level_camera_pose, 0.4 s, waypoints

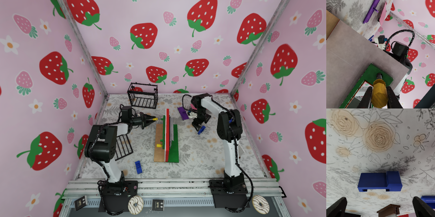R 279 818 493, 19 96 -20, 73 0 69, 91. L -57 726 491, 94 21 28, 1 -82 57, 19. Camera 878, 0 78 62, 100 0 0
R570705373519596480573500569091 L486682373594521528501418557019

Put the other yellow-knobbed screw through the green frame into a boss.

R570705373519596480573500569092 L488681373594520528501418557006
